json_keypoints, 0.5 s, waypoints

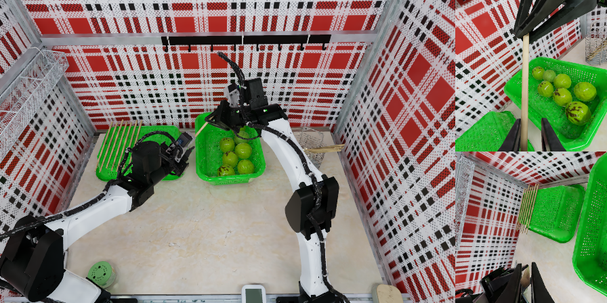R 485 -11 327, 38 80 -45, 23 -56 -80, 8. L 426 60 265, 83 -51 -24, -56 -73 -39, 20. Camera -125 -70 903, 64 0 -77, -1 -100 -1
{"right": {"points": [439.3, -107.2, 382.0, 482.0, -2.7, 338.8, 488.5, -18.6, 316.2]}, "left": {"points": [326.5, 120.6, 293.9, 414.5, 45.1, 257.1, 437.1, 74.6, 272.8]}}

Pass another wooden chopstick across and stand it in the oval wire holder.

{"right": {"points": [424.0, -160.0, 407.2, 477.6, -67.1, 352.5, 482.9, -80.5, 338.7]}, "left": {"points": [336.6, 163.4, 308.5, 428.5, 103.3, 256.0, 447.7, 136.9, 266.5]}}
